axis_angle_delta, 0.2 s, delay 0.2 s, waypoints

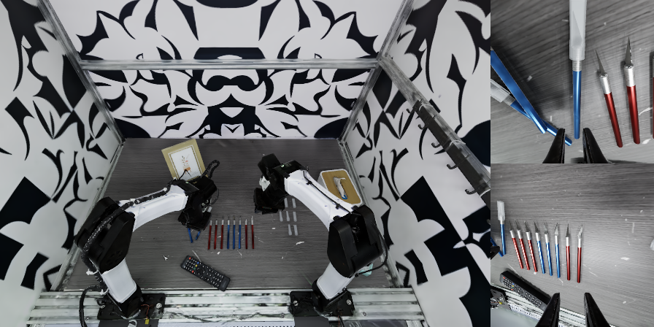R 274 -113 125, -1 32 -95, -1 -95 -32, 22. L 252 119 39, -1 1 -100, -34 -94 -1, 20. Camera -121 -45 885, 63 -2 -78, -2 -100 1

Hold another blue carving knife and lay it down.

right position: 0.1 0.9 0.4; rotation: 0.97 -0.23 0.02 1.6; gripper: 2.4
left position: 0.2 -0.3 -0.2; rotation: -0.95 -0.25 -0.19 0.8; gripper: 2.1
